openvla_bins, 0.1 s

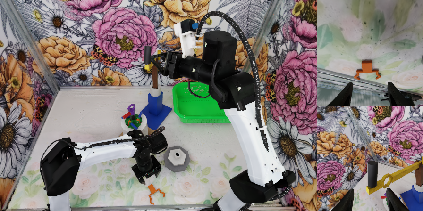R 3 -138 565, -77 -36 53, 62 -22 75, 50. L -36 305 805, 16 78 60, 84 -42 33, 54. Camera 876, 0 -65 -76

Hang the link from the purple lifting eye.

128 128 128 128 128 128 137 128 128 128 128 128 128 151
